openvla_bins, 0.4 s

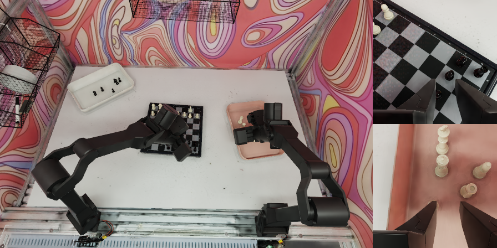R 262 36 895, -12 1 99, 98 -16 12, 20. L -14 56 865, 53 12 84, 51 74 -43, 18. Camera 848, 2 -51 -86

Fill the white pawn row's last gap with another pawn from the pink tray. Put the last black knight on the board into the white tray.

120 130 133 118 129 124 62 139 146 117 133 123 106 72
